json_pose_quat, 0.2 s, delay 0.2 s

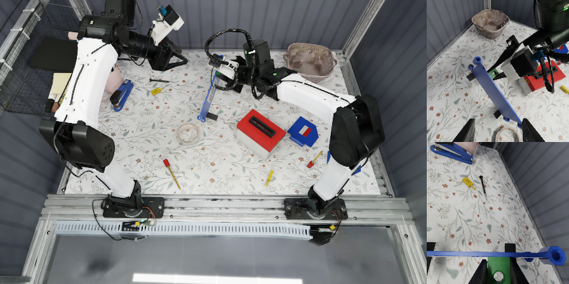R 409 12 213, 57 65 -50, 81 -35 48, 20. L 352 130 340, 31 -76 -57, -90 -42 7, 44. Camera -196 23 840, 47 2 -88, 1 -100 -1
{"right": {"position": [0.409, 0.012, 0.213], "rotation": [0.067, -0.653, -0.568, -0.497], "gripper": 0.020}, "left": {"position": [0.352, 0.130, 0.340], "rotation": [0.274, 0.755, -0.463, 0.376], "gripper": 0.044}}

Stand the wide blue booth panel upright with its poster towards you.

{"right": {"position": [0.447, -0.033, 0.194], "rotation": [0.050, -0.859, -0.255, -0.442], "gripper": 0.000}, "left": {"position": [0.343, 0.135, 0.327], "rotation": [0.281, 0.776, -0.448, 0.343]}}
